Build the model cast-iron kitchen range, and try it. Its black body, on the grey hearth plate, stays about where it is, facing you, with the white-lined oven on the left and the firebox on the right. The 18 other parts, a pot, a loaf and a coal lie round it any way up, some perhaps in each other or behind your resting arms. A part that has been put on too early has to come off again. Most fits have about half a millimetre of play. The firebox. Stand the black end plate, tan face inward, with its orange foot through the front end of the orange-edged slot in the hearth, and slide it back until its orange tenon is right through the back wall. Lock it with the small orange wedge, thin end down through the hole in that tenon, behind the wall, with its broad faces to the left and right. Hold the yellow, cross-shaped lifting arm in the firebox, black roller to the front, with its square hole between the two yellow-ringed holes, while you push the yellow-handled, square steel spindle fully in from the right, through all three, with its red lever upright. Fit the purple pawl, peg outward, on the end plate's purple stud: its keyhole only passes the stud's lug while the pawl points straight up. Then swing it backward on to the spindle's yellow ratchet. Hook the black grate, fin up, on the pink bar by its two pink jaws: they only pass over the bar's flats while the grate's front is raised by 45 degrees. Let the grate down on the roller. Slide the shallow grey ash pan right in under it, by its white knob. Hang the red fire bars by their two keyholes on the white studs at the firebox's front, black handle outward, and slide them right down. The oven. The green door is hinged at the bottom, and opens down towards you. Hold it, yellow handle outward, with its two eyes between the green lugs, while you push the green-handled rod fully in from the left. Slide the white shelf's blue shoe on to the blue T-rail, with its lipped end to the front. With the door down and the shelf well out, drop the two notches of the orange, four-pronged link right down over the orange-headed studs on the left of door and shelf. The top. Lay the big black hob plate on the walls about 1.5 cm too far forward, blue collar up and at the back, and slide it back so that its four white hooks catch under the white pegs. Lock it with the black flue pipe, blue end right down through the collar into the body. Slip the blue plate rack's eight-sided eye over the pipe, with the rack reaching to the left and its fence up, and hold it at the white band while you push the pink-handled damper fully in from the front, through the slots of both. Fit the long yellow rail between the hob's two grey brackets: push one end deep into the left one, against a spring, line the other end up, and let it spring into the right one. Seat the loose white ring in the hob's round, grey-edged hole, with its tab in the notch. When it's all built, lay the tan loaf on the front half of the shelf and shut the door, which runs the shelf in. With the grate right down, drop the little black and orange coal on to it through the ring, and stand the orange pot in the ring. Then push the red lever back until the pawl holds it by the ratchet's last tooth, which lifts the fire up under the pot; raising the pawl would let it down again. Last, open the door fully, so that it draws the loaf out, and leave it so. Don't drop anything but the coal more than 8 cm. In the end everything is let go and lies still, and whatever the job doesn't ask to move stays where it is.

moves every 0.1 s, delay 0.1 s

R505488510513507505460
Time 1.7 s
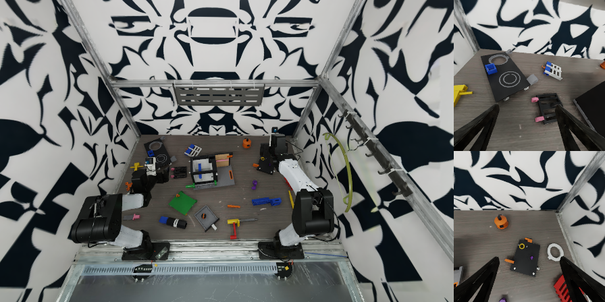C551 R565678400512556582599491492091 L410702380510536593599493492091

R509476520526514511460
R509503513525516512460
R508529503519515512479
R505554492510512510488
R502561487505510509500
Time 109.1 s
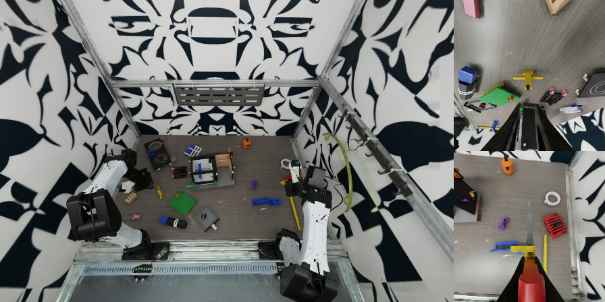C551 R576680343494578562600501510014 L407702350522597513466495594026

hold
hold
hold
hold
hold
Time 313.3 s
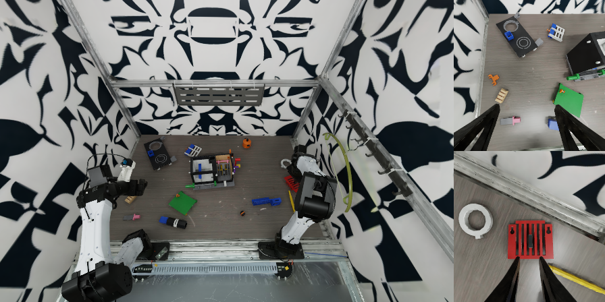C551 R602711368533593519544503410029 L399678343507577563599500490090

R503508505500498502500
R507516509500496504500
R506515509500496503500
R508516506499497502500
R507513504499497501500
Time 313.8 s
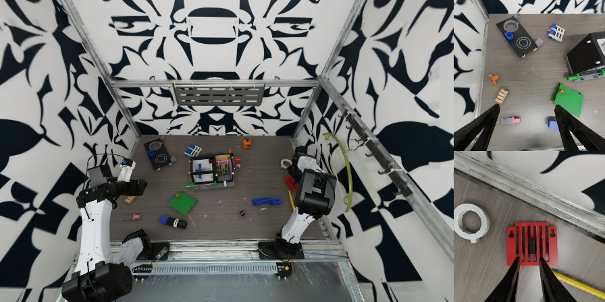C551 R603716369529594518544504410029 L399678343507577563599500490090

R508513504
R507510502
R506508502
R504508501
R504510499499498500500
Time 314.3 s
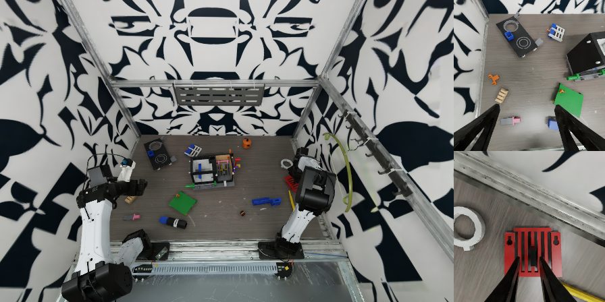C551 R605720371528594518544504410029 L399678343507577563599500490090

R503513497498498500500
R503514495497498500500
R502514495497498500500
R502512494497498500500
R501509494497498500500
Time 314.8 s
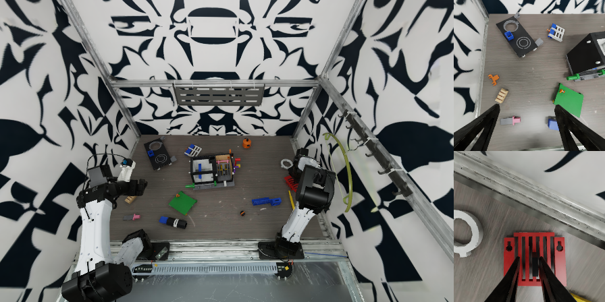C551 R606722372528594518543505410029 L399678343507577563599500490090

R501507493497498500500
R500506493497498500500
R500506494497498500500
R500506493497498500500
R500506494498498500500
R500505495
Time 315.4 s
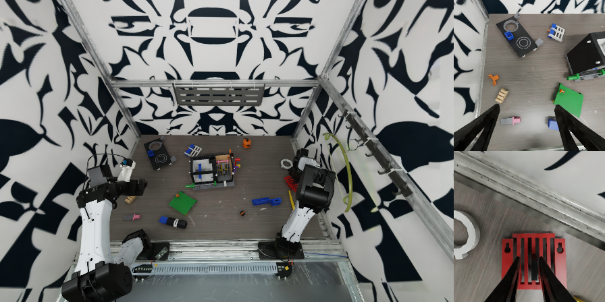C551 R607724371528594517544504410029 L399678343507577563599500490090

R500502497
hold
hold
hold
R500499500500500500471
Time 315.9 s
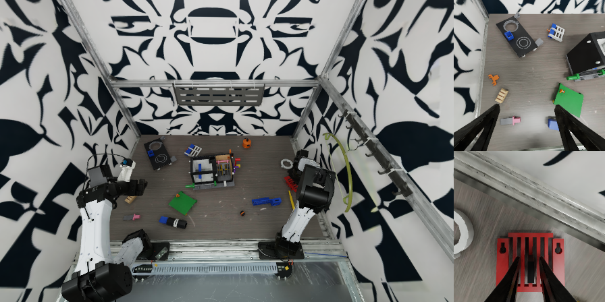C551 R607725370528595517545503411029 L399678343507577563599500490090

R500499500500500500471
R500499500500500500488
R500499500500500500494
R500499500500500500494
R500499500500500500494
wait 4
R497489493497501501494
R494479485493502503494
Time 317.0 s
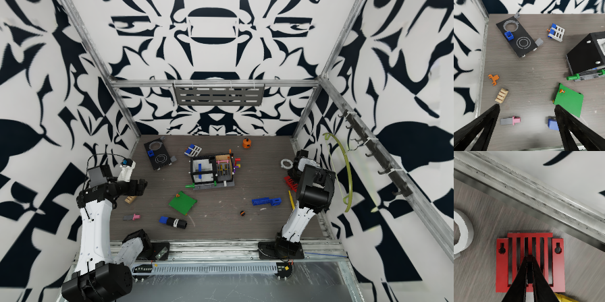C551 R607725370528595517545502411008 L399678343507577563599500490090

R487473481491504504494
R481469481491506504494
R469471484491510503494
R458475486489512502494
R445477495491514498494
